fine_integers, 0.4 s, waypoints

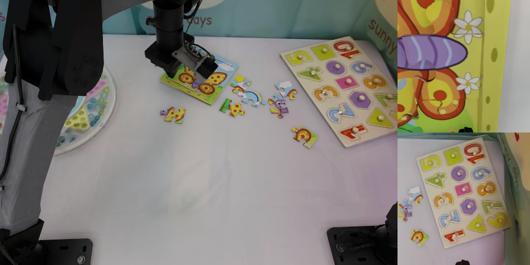R 272 -359 311, 48 -2 -88, -3 -100 0, 0. L 408 74 19, -1 2 -100, -82 57 2, 0. Camera -61 44 533, 50 -5 -86, -5 -100 3
27236,-35937,31114,30343,-431,7785,0,40788,7373,1898,-14530,27839,377,0

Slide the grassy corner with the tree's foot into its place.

27308,-35948,31063,30287,-427,7851,0,41036,7051,2079,-14425,27744,119,0
